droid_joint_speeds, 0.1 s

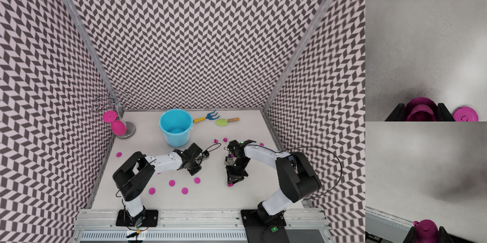R joints 20 94 52 -64 -21 11, 161 -180 50, -39 24 -89, 6 -96 -28, 25. L joints -48 101 57 -21 4 11, 250 3 42, 21 -37 -90, -87 -50 0, 34. Camera -102 65 887, 64 2 -77, 0 -100 -2

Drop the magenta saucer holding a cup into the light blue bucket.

[0.01, -0.01, 0.01, -0.02, 0.00, 0.01, 0.80, 0.00, 0.00, 0.00, 0.00, 0.00, 0.00, 0.70]
